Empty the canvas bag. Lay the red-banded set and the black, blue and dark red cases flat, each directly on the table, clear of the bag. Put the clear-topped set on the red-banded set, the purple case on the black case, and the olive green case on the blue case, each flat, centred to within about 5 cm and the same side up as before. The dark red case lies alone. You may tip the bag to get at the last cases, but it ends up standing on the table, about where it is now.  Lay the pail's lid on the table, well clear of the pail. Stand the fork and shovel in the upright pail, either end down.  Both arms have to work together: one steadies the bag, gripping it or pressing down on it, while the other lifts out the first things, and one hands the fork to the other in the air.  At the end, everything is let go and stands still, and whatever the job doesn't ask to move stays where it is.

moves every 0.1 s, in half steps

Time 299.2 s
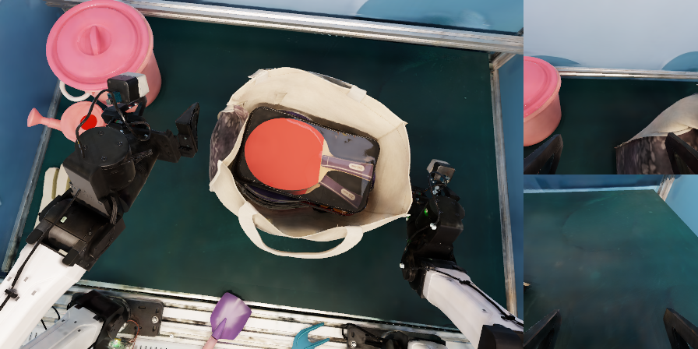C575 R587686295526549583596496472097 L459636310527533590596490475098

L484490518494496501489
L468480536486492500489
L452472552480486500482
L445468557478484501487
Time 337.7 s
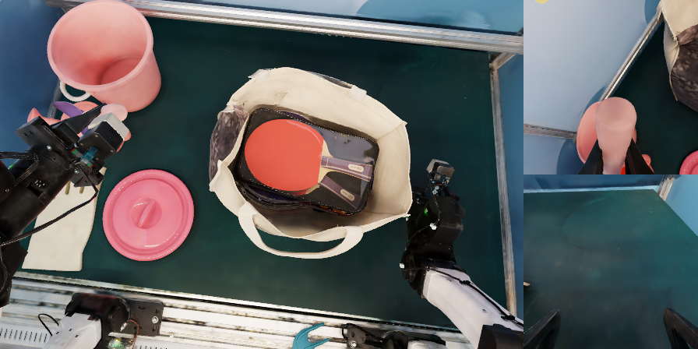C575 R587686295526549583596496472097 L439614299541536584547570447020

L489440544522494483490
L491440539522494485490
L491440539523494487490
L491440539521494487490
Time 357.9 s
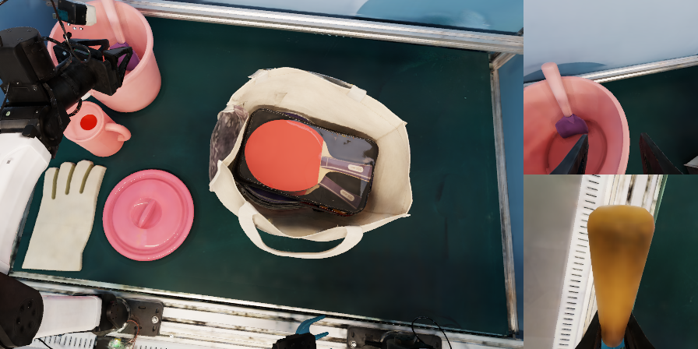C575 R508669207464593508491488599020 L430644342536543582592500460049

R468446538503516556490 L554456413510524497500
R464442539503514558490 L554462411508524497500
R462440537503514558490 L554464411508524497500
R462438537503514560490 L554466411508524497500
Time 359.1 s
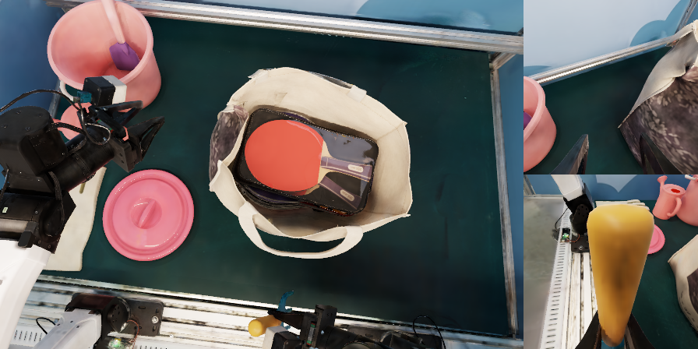C575 R504649224417549528527492596020 L449637306560537571577499436049

R452400554510516563490 L546482412503522496500
R458404550510514561490 L543482410503520496500
R461408545509512557490 L540482413503520496500
R469424530510508545490 L538486413503518494500
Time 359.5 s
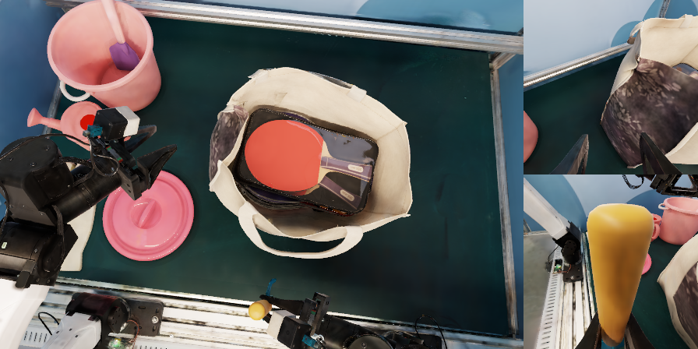C575 R501642230412532535536497593020 L455635293567535566570500429049

R476434519508504535490 L536488415501518494500
R481448510509502527490 L536488415501518494500
R485458510509502521490 L534486417501516494500
R487462510508502519490 L532488417503516494500
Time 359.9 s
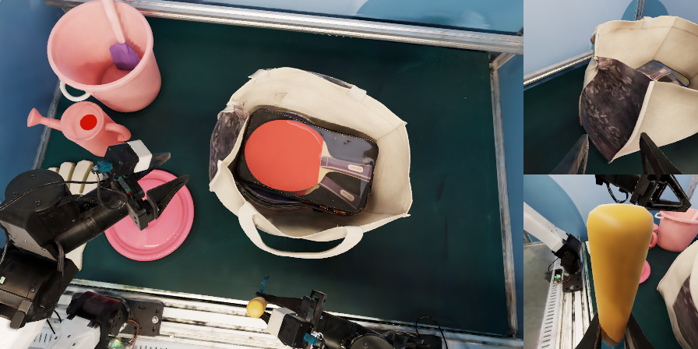C575 R500640231411527536537498593020 L462634281575532558562500421049

R487466508506502517490 L530490420501514494500
R489468507506500517490 L527490422501514494500
R491468505506500515490 L527488424501514494500
R493470505506500513490 L525488424503514494500
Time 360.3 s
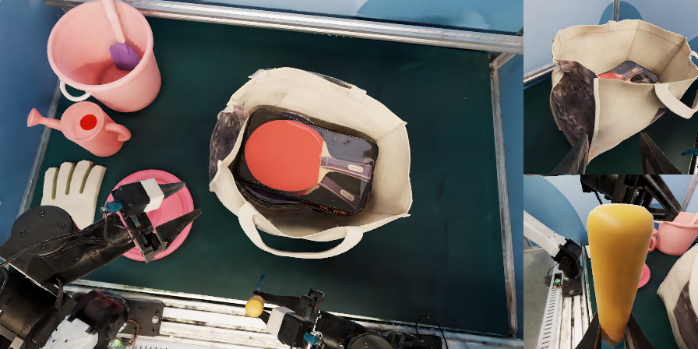C575 R499639232410524536537498593020 L467633270581529551553500415049

R495474505505500511490 L525488424503514494500
R498482502503500508490 L523486427503514492500
R500490502 L521482429505514491500
L522478433505514489500
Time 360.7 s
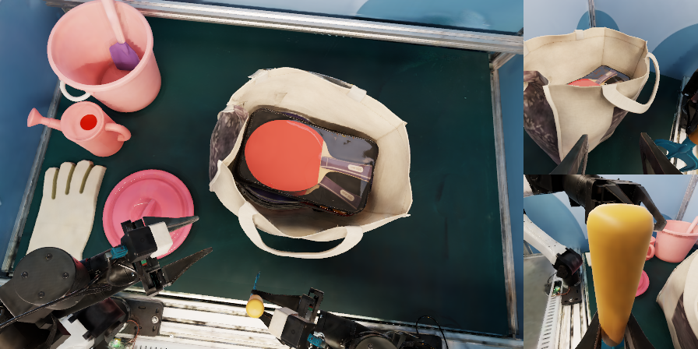C575 R498636232409519537538498593020 L472630257588524541542502409049

L522476433506514487500
L522474433506516487500
L522472435506516485500
L513470462506506487500
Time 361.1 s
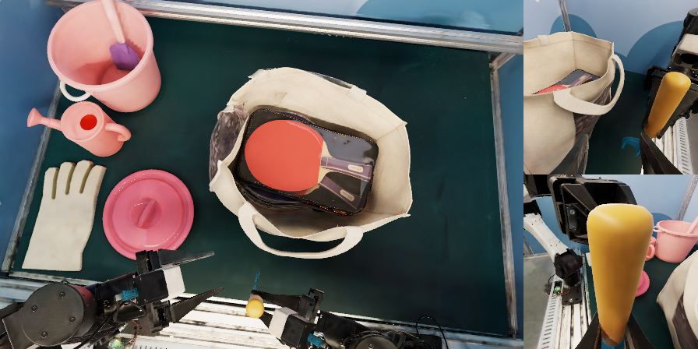C575 R498636232409519537537498593020 L478630243594522526526503404049

L510474469504506487500
L507478471503506490500
L508480467503508490500
L506482469503508490500
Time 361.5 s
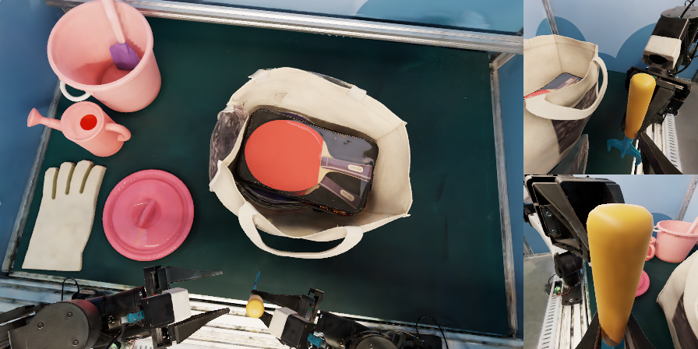C575 R498636232409519537537498593020 L480629237596521520520503402049

L503482477503504490500
L502482482501502490500
L500480484501502490500
L498480486501502490500
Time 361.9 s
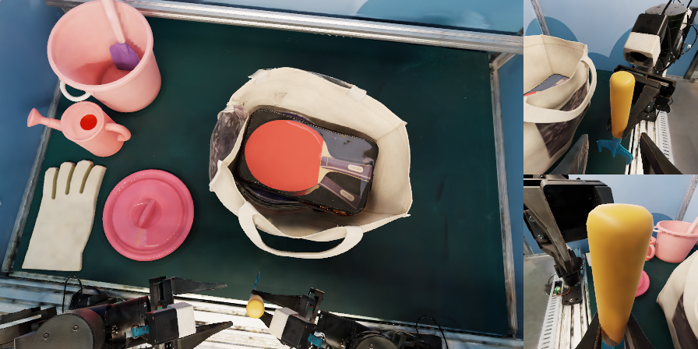C575 R498636232409519537537498593020 L481630234596521516516504401049

L499480488501502492500
L500482486501504492500
L500482486501504492500
L499482492501502492500
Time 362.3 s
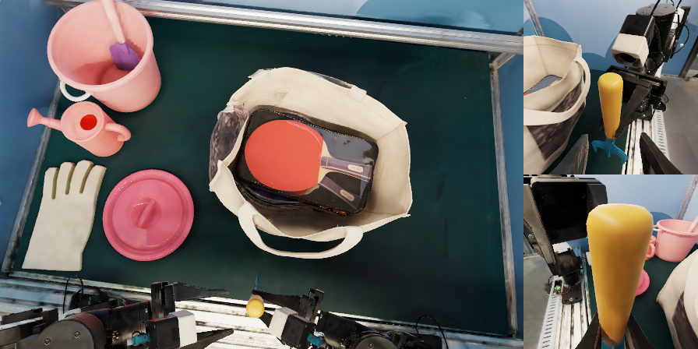C575 R498636232409519537537498593020 L482630232597521513512504401049

L498482496501500492500
L496482500501498492500
L496482500501498492500
L496482500501498492500
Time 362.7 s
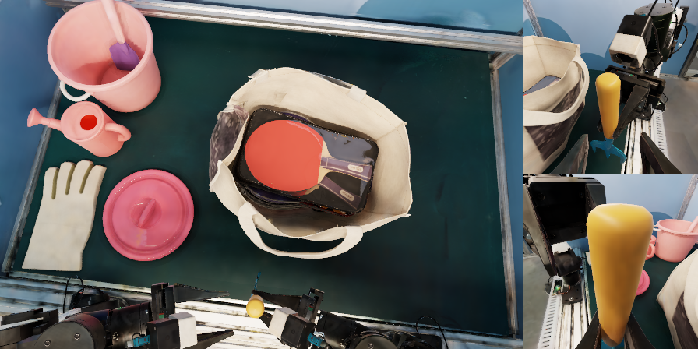C575 R498636232409519537537498593020 L482630231597521513512504401049

L496482500499498492500
L498482500499498492500
L498484500499498492500
L498488500
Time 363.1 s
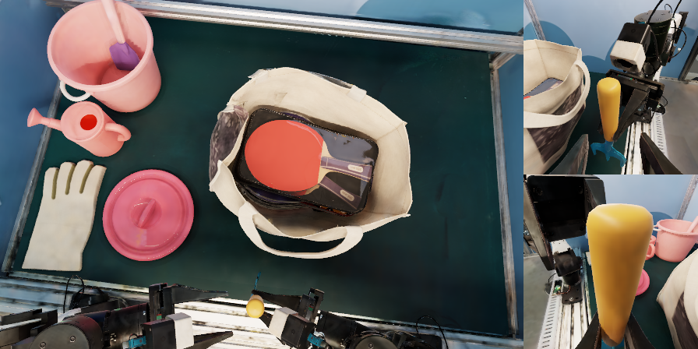C575 R498636232409519537537498593020 L482628231597519514513504401049

L498494500
hold
hold
L500504500
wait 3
L519486504501502496500
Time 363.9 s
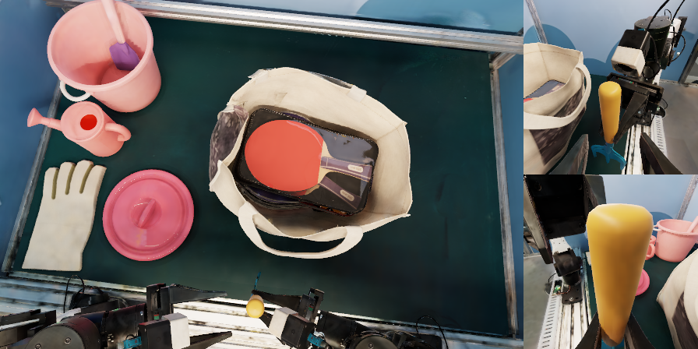C575 R498636232409519537537498593020 L482628231598517514514504401049

L537472508503502492500
L552472510503502494500
L552472510503502494500
L541466509503500492500
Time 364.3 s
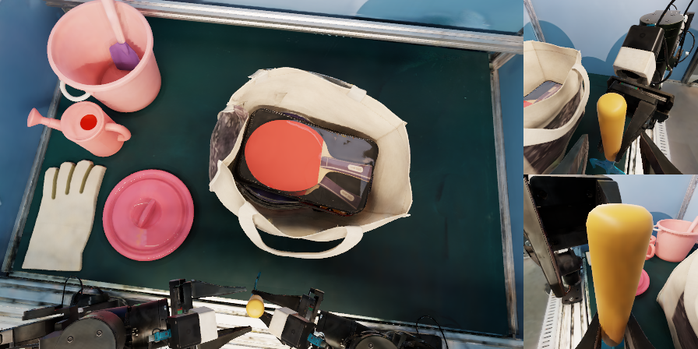C575 R498636232409519537537499593020 L489629233597519514514503401049

L525460505503500490500
L517464504503502490500
L514472502503502492500
L516480502501502496500
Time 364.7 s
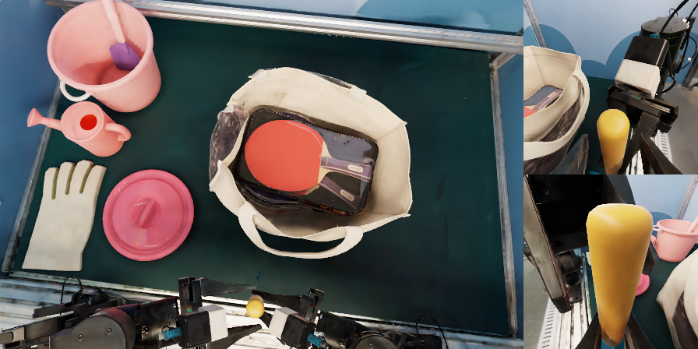C575 R498636232409519537537499593020 L492628234597517514514504401049

L519486504
L519488504500502500500
L516486502
L512480503
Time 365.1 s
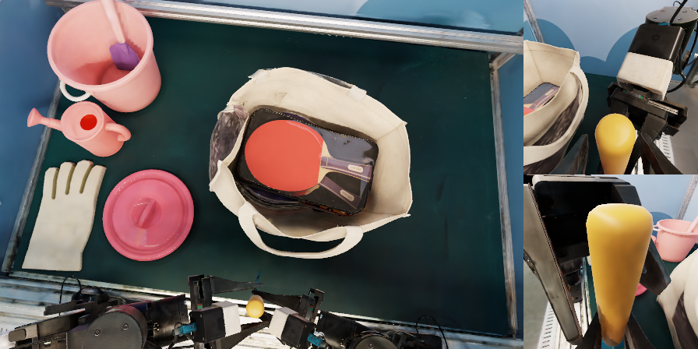C575 R498636232409519537537499593020 L494630234597520514514503401049

L508476501501502496460
L504476500501502494460
L502474500501502494469
L502476502503500496480
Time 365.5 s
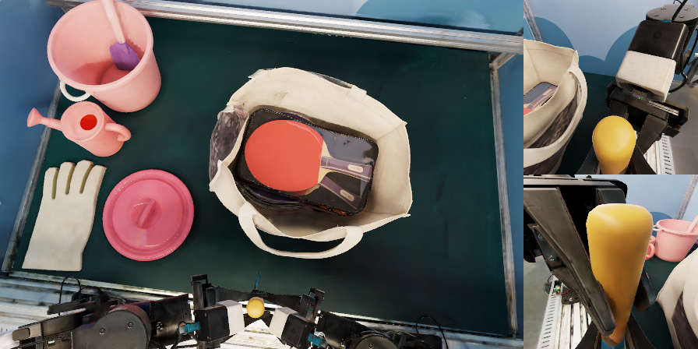C575 R498636232409519537538498593020 L495630234597521513513503401021

L504478501503500496480
L502476502503500496480
L500478500503500494490
R498504498 L502482502
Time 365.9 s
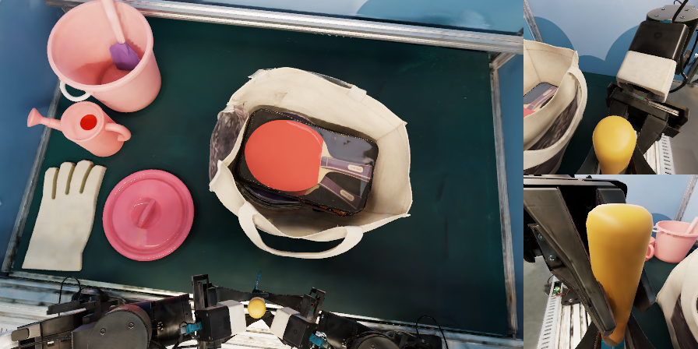C575 R499635232409519537538498593020 L495630234597521513513503401021

R498504498 L502484502
R496504499 L502484500
R498504498 L502484500
L502486500
L502486500
L502486500
L502486500
L502486500
L502488502
L500488502
L500488502
L502488500
L500488500
L500490500
L500490502
L500490500
L500492500
L500492500
L500492500
L500492500
L500492500
L500494502
R500504500 L500494502
R500504498 L500494502
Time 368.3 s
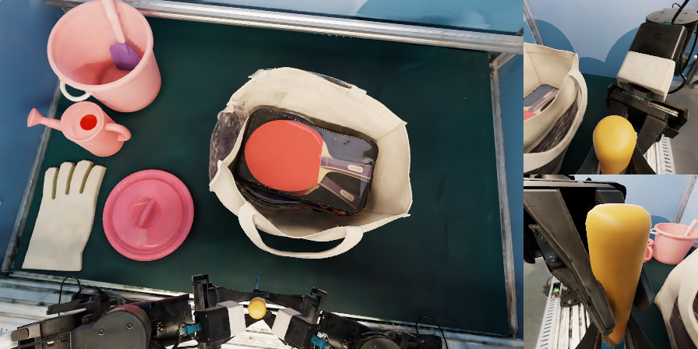C575 R499634233409517538538498592020 L495629234597520513513503401021

R500504498 L500494500
R498504498 L500494500
R500506500 L500496500
R500506500 L500496500
R500506498
R498506498
R498506498
R500506498
R500506500
R500506498
R500506498
R500506498500500498531
R500506500500500498531
R500506500500500498525
R502494502506502499500 L498542498494502517490
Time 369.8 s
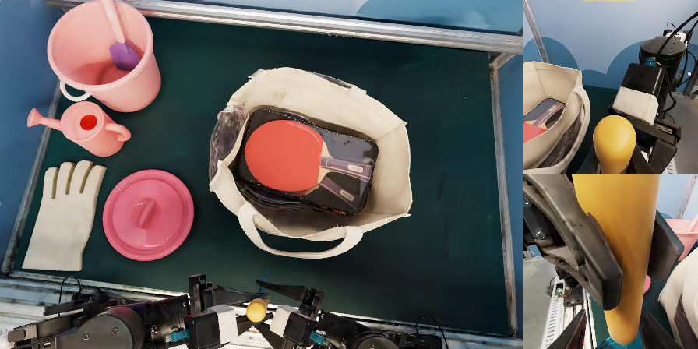C575 R498635232409518537538502592050 L496623235598511514514505401021

R502498502508500497500 L498544498494502517490
R502498502508500497500 L498544498494502517490
R519494494508500497500 L498544498494502517490
R533492490506500499500 L498542498494502517490
R539490487 L498540498494500517490
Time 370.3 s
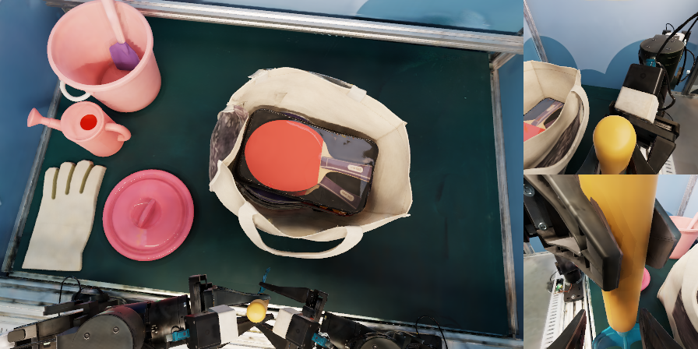C575 R501636231409520537537501593050 L496623234598512514513505401021

R537486487 L498540500494500517490
R529492492 L498536498496500515490
R524494497 L500528498495500511490
R520494500506504499500 L500520500497500506490
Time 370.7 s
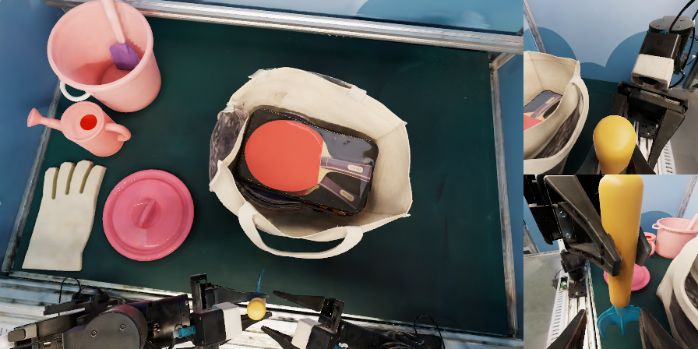C575 R505634229409520536537501593050 L495627234598517514513504401021

R520492500506504501500 L502512500
R520488502506504503500 L502508498
R520484502507504505500 L500506500
R515484504507504505500
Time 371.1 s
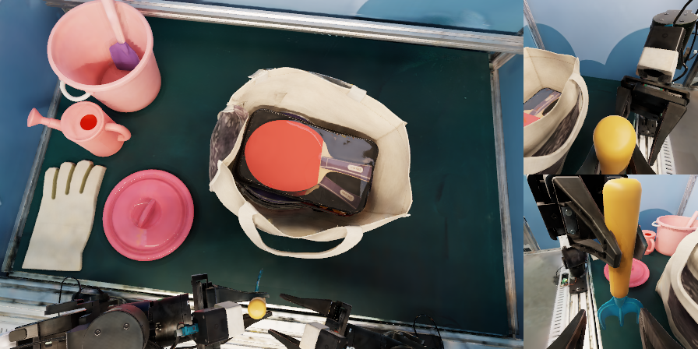C575 R508635227409521536537501593050 L495627234597519514513504401021

R509486505507504505500
R505486505507504505500
R503484508507504505500
R505482509507504505500
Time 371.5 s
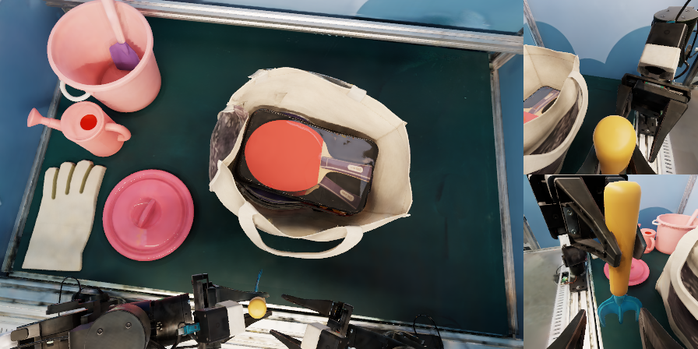C575 R508635227409522535536501593050 L495628234597519514513504401021

R503482510507504507500 L500496500
R503482506507502507500 L500494500
R503484506507504505500 L500494500
R501486506505502505500 L500494500
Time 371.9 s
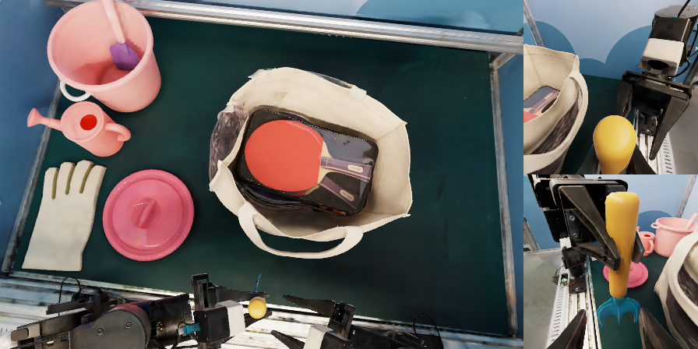C575 R509634227409520536537499593050 L495628234597519514513504401021

R499492504 L500494500
R498494502 L500494500
L500496500
L500496500
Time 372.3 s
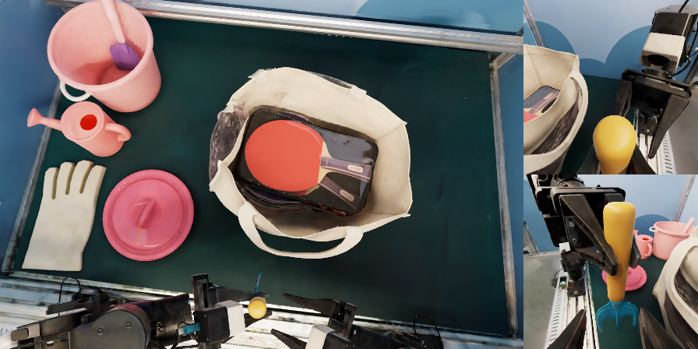C575 R509633228409518537537499593050 L495628234597519514513504401021

L500496500
L500496500
hold
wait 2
L478504517498490502490
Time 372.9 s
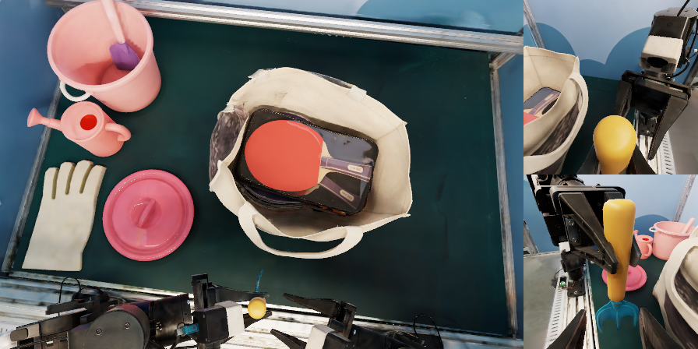C575 R509633228409518537537499593050 L495628234597518514513504401021

L456508534495480505490
L437500548495474505490
L432498553493470507490
L438502556493472511490
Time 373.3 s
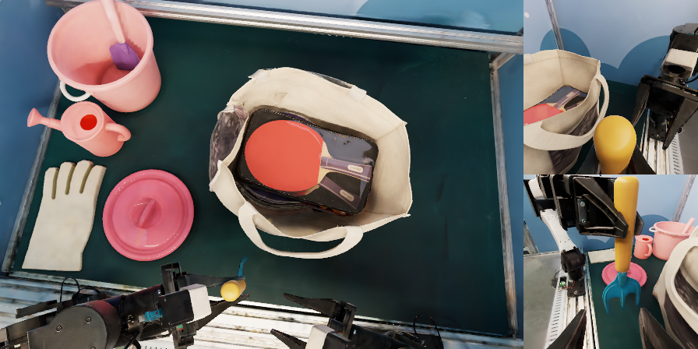C575 R509633228409518537537499593050 L486624241595515526526502403021

L443496557495472511490
L445490561497472510490
L451494560496474513490
L453494560496476513490
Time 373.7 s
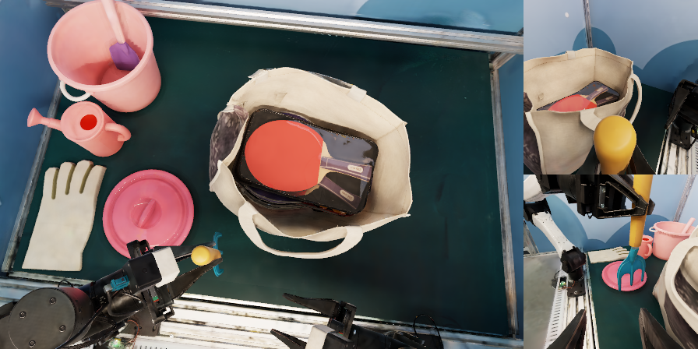C575 R509633228409518537537499593050 L478621252588517543544501410021

L455492558497476510490
L457490558497476510490
L459490559499478510490
L459484561499478510490
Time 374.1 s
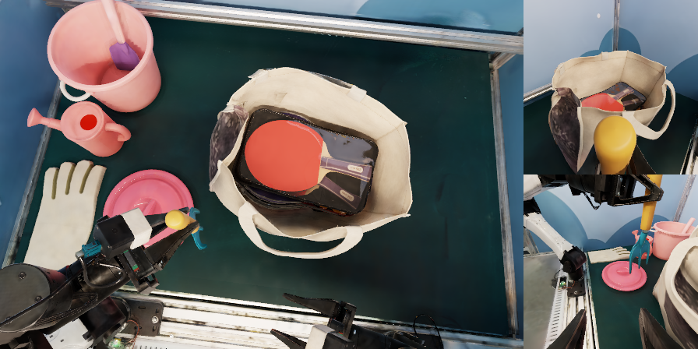C575 R509633228409518537537499593050 L470618262579518559559502419021

L459482561501478508490
L463476559501480508490
L463474559503480506490
L463472561505480505490
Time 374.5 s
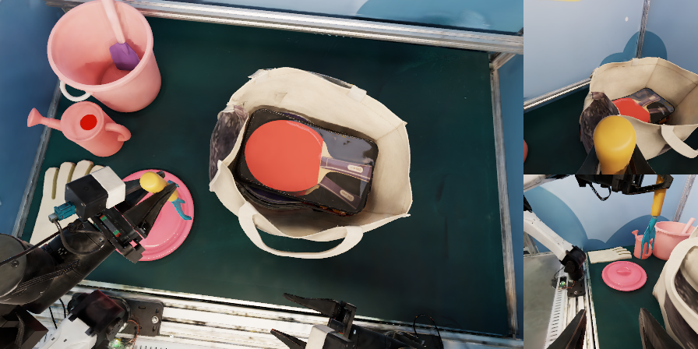C575 R509633228409518537537499593050 L463614273568518571571503430021

L463472563504480503490
L464468565506480503490
L462462565508478501490
L460460565508478501490
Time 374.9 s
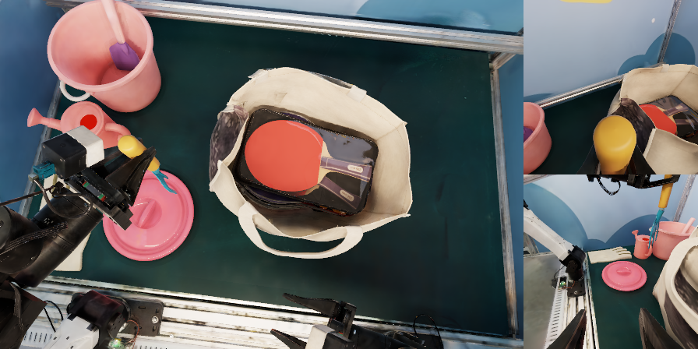C575 R509633228409518537537499593050 L457612283559519579580504440021

L458458566508478501490
L456458570508476501490
L454460570508476501490
L454464572506476501490
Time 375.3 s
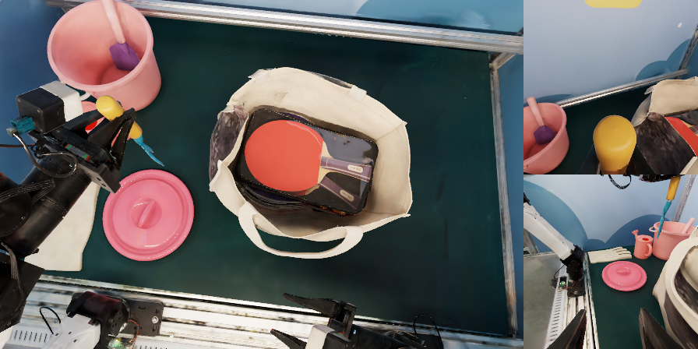C575 R509633228409518537537499593050 L450608296546519587588504452021

L450466571506474501490
L448460571508474501490
L447460573506474501490
L445464575506472501490
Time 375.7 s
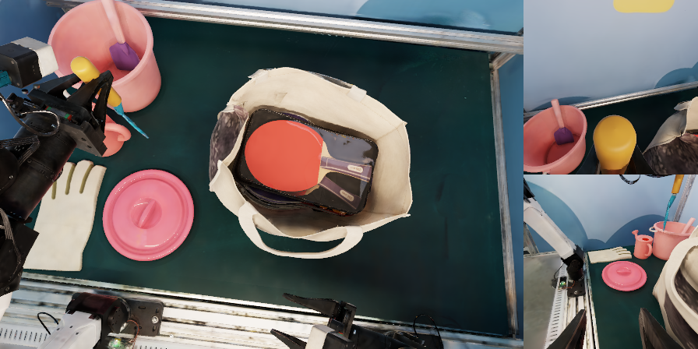C575 R509633228409518537537499593050 L443604307534518592593505464021

L445466573506472501490
L447468573504472500490
L445468573504472500490
L443468576506472499490
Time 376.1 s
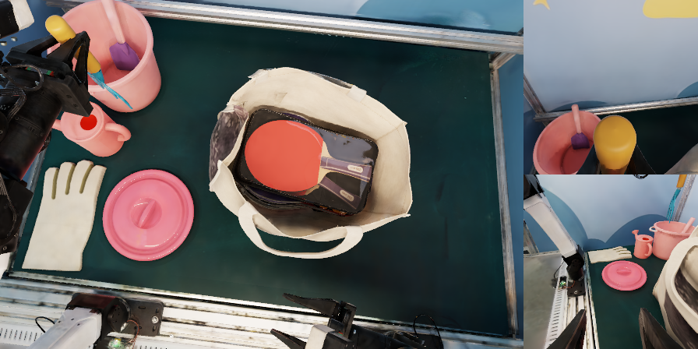C575 R509633228409518537537499593050 L436601319522517596597506477021

L441474574506472497490
L441478574504472498490
L443478576504472498490
L443478576506472497490
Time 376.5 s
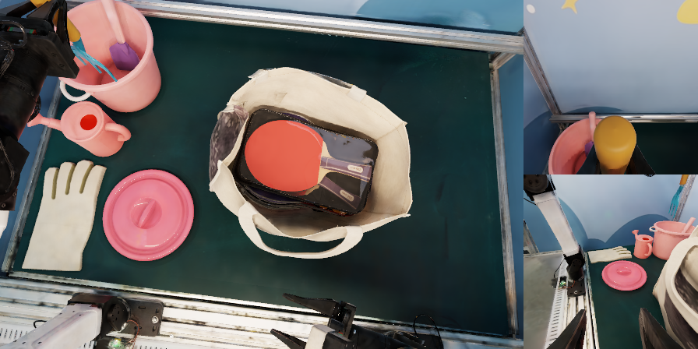C575 R509633228409518537537499593050 L429599331509516598599505490021

L443482576506470497490
L443492576504470498490
L443498578503468496490
L447510577501470496490
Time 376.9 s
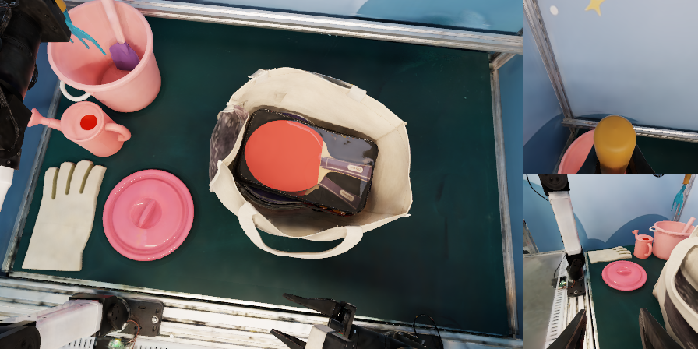C575 R509633228409518537537499593050 L422600343496515599600504503021

L449520575501470496490
L454534570500470496490
L458544566497470494490
L462554555491474495490
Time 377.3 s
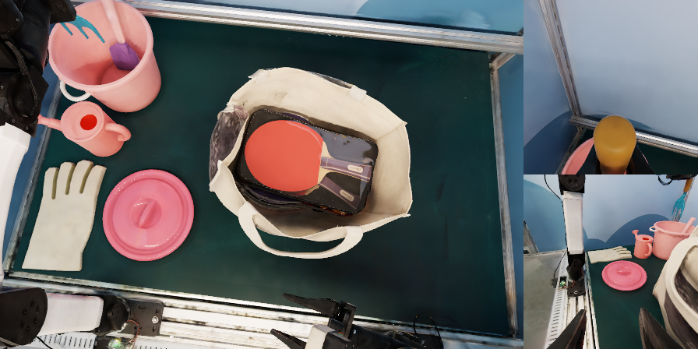C575 R509633228409518537537499593050 L417607354484518597599503516021

L468562548487478496490
L474570537483482496490
L478578533479484496490
L478584533479486495490
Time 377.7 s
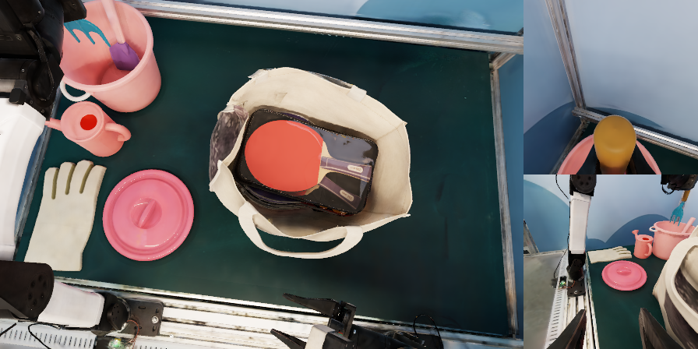C575 R509633228409518537537499593050 L415617360478525594597502522021

L478588533477486495490
L478590535477486493490
L476590535477486493490
L476592535477484493490
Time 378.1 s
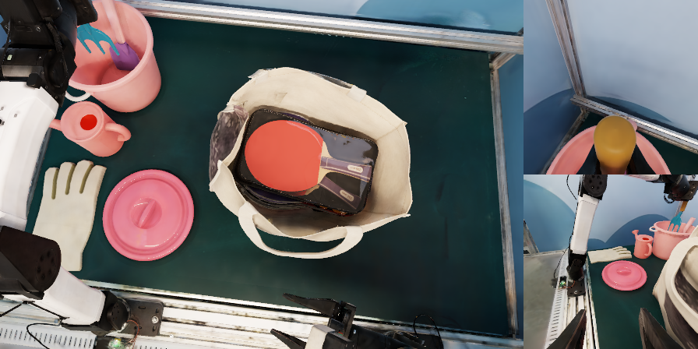C575 R509633228409518537537499593050 L413628365475534591596501527021

L476594533475484495490
L476598533475484495490
L478600531473486495490
L477602529473486495490
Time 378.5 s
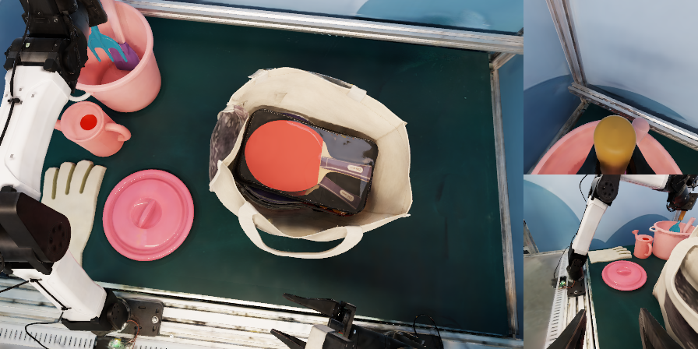C575 R509633228409518537537499593050 L412640371471543586595500531021

L477604527473486495490
L482604518475490497490
L487604512476492499490
L490594499478494501490
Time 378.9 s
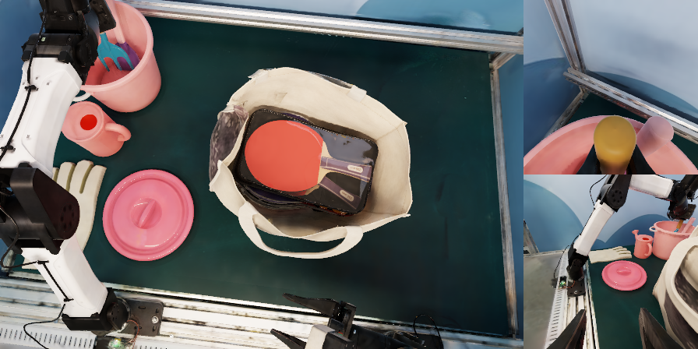C575 R509633228409518537537499593050 L411651375470550581594501534021

L491584493482494502490
L491562491486496502530
L491550493488496501530
L492532497492496503524
